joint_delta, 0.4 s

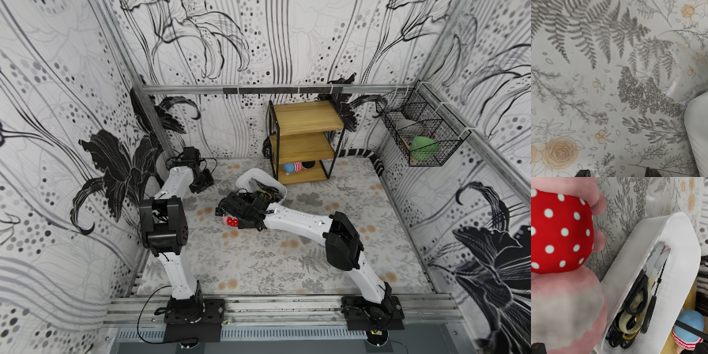R joints 62 129 113 -45 33 -36, 332 134 149, 67 12 -73, 74 -5 67, 88. L joints 4 112 90 -46 9 -25, 460 314 134, 41 -11 -90, 40 -87 28, 30. Camera -128 62 893, 64 -1 -77, -1 -100 -1

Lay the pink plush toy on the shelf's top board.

R547621666331537617501 L500500500500500500499
